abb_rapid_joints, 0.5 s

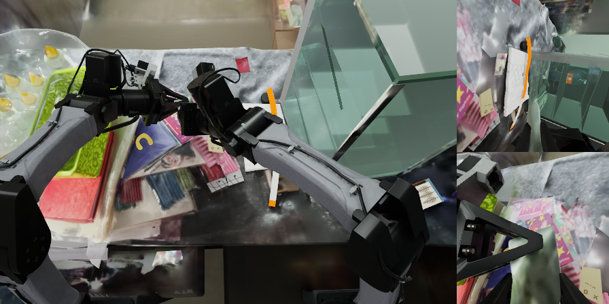R joints 42 116 99 -24 0 34, 426 71 181, 55 50 -67, 26 -86 -43, 46. L joints -11 113 86 -17 52 -52, 462 90 179, 28 -85 -45, 15 -42 89, 9. Camera 74 -8 773, 40 -1 -92, -3 -100 0
T_ROB_R: MoveAbsJ [41.5,116.2,98.8,-23.9,-0.3,34.3], vmax, fine, tool0;
T_ROB_R: g_MoveTo 45.8;
T_ROB_L: MoveAbsJ [-10.9,113.4,85.6,-17.0,52.0,-52.4], vmax, fine, tool0;
T_ROB_L: g_MoveTo 9.3;

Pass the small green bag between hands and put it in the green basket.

T_ROB_R: MoveAbsJ [41.6,115.5,98.0,-24.0,0.5,34.0], vmax, fine, tool0;
T_ROB_R: g_MoveTo 58.9;
T_ROB_L: MoveAbsJ [-11.2,113.3,85.6,-16.9,51.7,-53.0], vmax, fine, tool0;
T_ROB_L: g_MoveTo 0.0;
